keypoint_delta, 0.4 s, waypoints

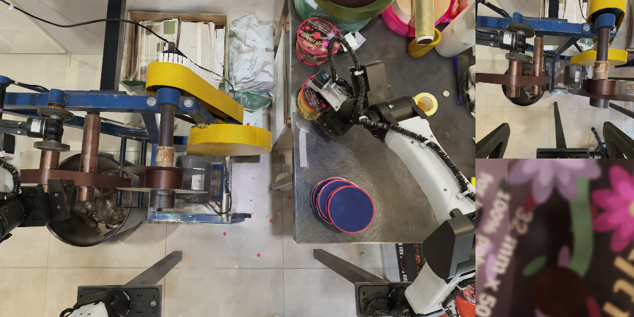R 229 820 240, -29 92 28, 70 0 72, 77. L -342 590 36, 1 90 43, 100 -3 4, 94. Camera 843, 0 99 14, 100 0 0

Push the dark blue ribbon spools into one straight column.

R501501498500502493506502499 L500500500
